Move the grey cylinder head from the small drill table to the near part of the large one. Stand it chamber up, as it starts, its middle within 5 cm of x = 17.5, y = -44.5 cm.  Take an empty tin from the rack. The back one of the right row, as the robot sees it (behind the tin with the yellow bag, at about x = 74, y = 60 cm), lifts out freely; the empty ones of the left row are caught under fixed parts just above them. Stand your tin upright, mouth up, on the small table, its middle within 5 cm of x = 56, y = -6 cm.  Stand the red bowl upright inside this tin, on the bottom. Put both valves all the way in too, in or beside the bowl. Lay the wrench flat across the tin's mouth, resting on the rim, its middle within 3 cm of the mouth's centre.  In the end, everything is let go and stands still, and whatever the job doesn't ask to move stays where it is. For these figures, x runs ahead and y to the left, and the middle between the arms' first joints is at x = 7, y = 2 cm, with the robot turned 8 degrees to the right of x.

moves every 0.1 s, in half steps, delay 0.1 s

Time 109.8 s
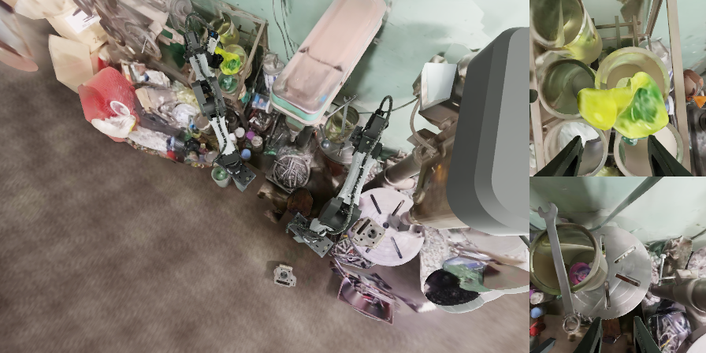C575 R602742359529580553588501452030 L444764469532570564589501454060

L520444442503474495500
L521464452502478496500
L514472470503486497500
L511476478503490500500
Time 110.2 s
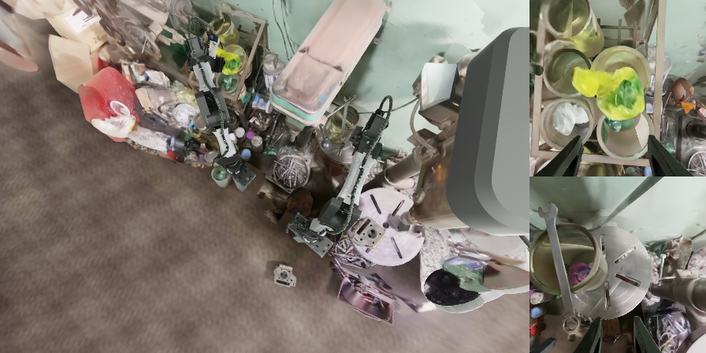C575 R602742359529580553588501452030 L447758459526570567594497466060

L507472489504496502500
L507472492505498503500
L508474494505500503500
L508474494507502505500
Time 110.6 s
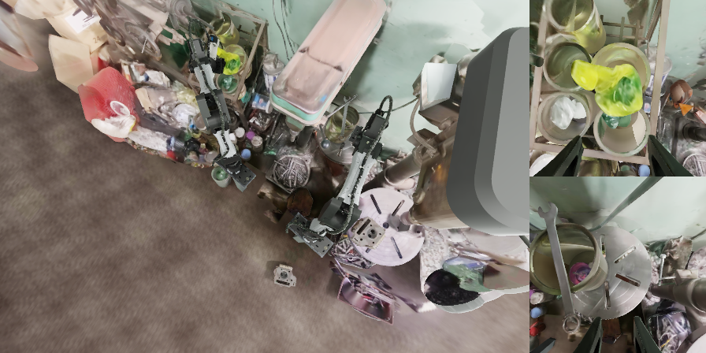C575 R602742359529580553588501452030 L447758458524570567595496470060

L508474494507502505500
L509474492507504505500
L509474492507504505500
L509472492507504505500
L509472492507504505500
L509474492507504505500
L509472492507504505500
L509472492507504505500
L509472492507504505500
L509472492507504505500
L508472494507504505500
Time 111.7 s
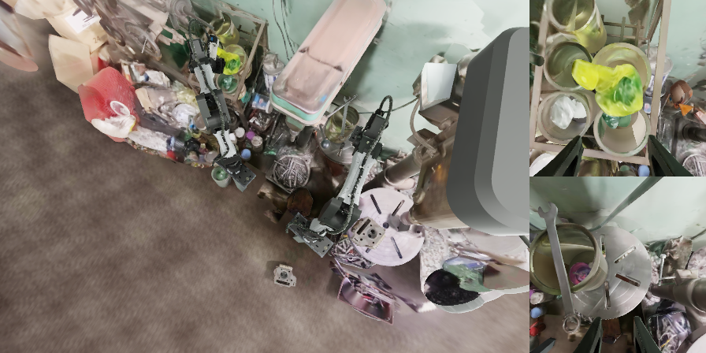C575 R602742359529580553588501452030 L447758457524570567596495471060

L508476494507502505500
L506488495
L503498497
hold
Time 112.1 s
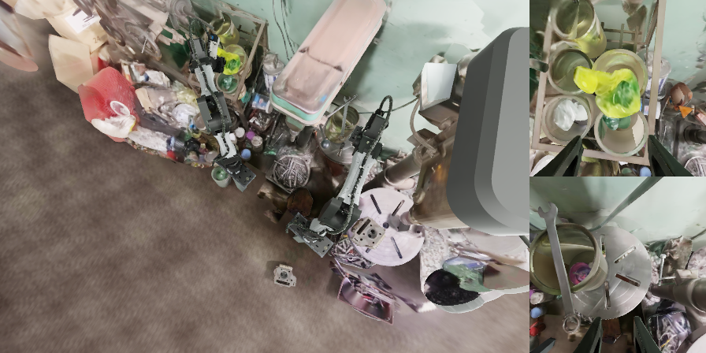C575 R602742359529580553588501452030 L448754457523568569595497470060

hold
hold
hold
hold
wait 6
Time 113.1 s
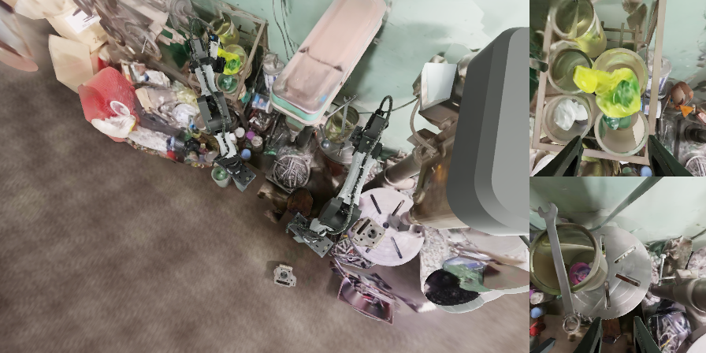C575 R602742359529580553588501452030 L448755457523568569595498470060

hold
hold
hold
hold
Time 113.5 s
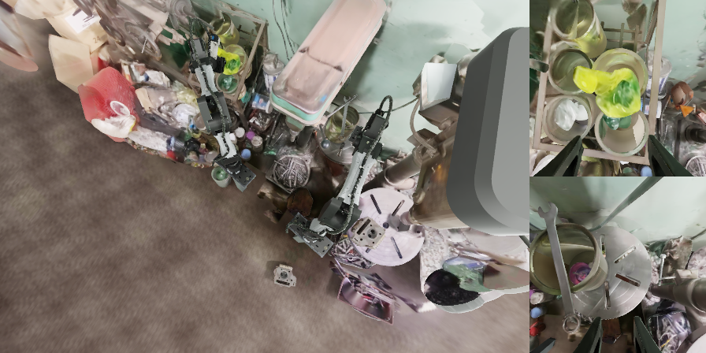C575 R602742359529580553588501452030 L448754457523568569595498470060

hold
hold
hold
hold
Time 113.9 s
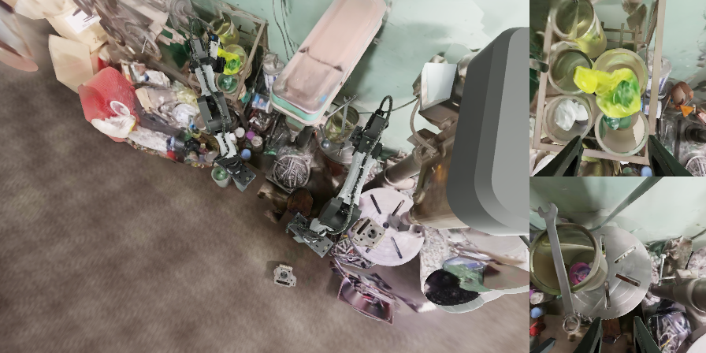C575 R602742359529580553588501452030 L448754457523568569595499470060

done
